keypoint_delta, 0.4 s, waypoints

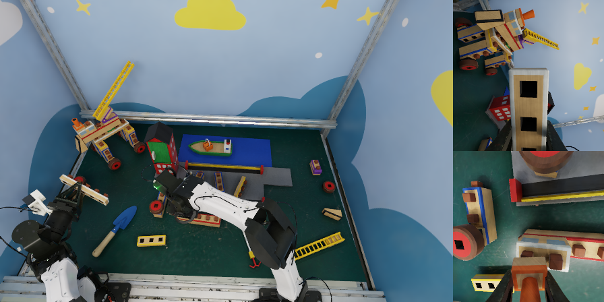R -130 806 371, -19 96 23, 97 21 -9, 30. L -441 684 386, 16 -4 99, 24 -97 -8, 31. Camera 901, 3 78 62, 100 -3 0

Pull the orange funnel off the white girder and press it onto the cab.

R499506499532507499472493505 L499500501495529502510469497
